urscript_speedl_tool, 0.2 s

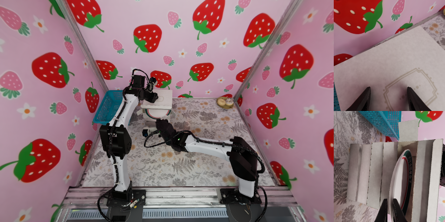R -56 606 419, -39 35 85, -6 -93 35, 10. L -93 564 600, 39 67 63, 84 1 -54, 54. Camera 798, 0 77 64, 100 0 0

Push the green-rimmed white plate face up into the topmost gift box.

speedl(in_tool([0.011, -0.018, 0.001, -0.01, 0.00, 0.92]), a=5) # right
rq_move(229) # right
speedl(in_tool([0.000, 0.000, 0.000, 0.00, 0.00, 0.00]), a=5) # left
rq_move(109) # left
